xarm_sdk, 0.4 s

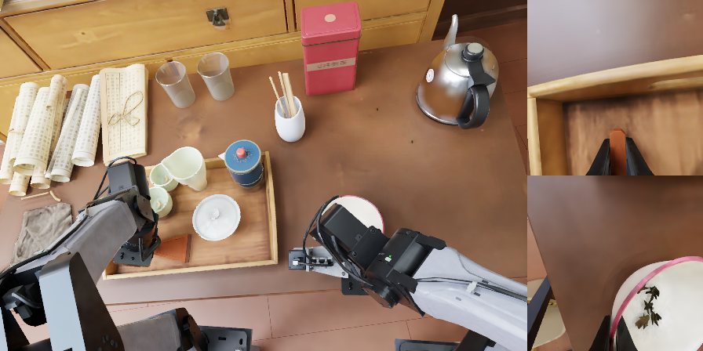R 169 -52 51, 31 14 -94, 95 2 32, 6. L 178 377 22, -3 44 -90, 100 4 -1, 14. Camera 5 -4 714, 44 16 -89, 7 -99 -15
right.set_servo_cartesian([169.5, -52.0, 50.7, 161.2, -7.1, 93.5])
right.set_gripper_position(53)
left.set_servo_cartesian([178.1, 376.9, 22.4, -179.4, -26.4, 92.0])
left.set_gripper_position(132)

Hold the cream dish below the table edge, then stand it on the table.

right.set_servo_cartesian([167.3, -47.8, 33.9, 161.6, -8.8, 94.0])
right.set_gripper_position(0)
left.set_gripper_position(0)
